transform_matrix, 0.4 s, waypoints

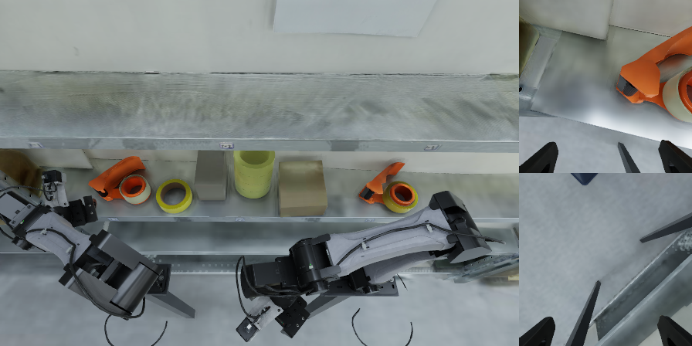R -92 -59 125, -29 25 -93, 70 71 -3, 91. L 172 463 104, 65 17 -74, 23 -97 -1, 91. Camera -165 -22 869, 51 -2 -86, 0 -100 2
right matrix: -0.649 0.705 -0.286 -0.092 0.661 0.709 0.246 -0.059 0.376 -0.030 -0.926 0.125; gripper: 0.091
left matrix: 0.726 0.235 0.646 0.172 0.166 -0.972 0.166 0.463 0.667 -0.013 -0.745 0.104; gripper: 0.091

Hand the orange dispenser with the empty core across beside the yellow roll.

done
